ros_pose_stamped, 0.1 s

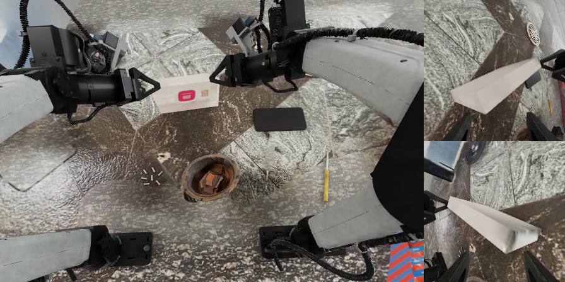R 390 -50 146, 24 74 -62, 43 -66 -62, 61. L 363 134 147, 44 -68 -59, -27 -72 64, 62. Camera 49 -3 564, 38 -3 -93, -4 -100 2
right_pose: {position: {x: 0.3896, y: -0.0501, z: 0.1461}, orientation: {x: -0.887, y: -0.156, z: -0.206, w: 0.383}}
right_gripper: {position: 0.0606}
left_pose: {position: {x: 0.3630, y: 0.1340, z: 0.1472}, orientation: {x: 0.890, y: -0.042, z: 0.264, w: 0.370}}
left_gripper: {position: 0.0618}

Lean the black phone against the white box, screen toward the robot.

right_pose: {position: {x: 0.3986, y: -0.0910, z: 0.1628}, orientation: {x: -0.883, y: -0.209, z: -0.211, w: 0.363}}
right_gripper: {position: 0.0603}
left_pose: {position: {x: 0.3595, y: 0.1595, z: 0.1621}, orientation: {x: 0.885, y: -0.079, z: 0.305, w: 0.341}}
left_gripper: {position: 0.0607}
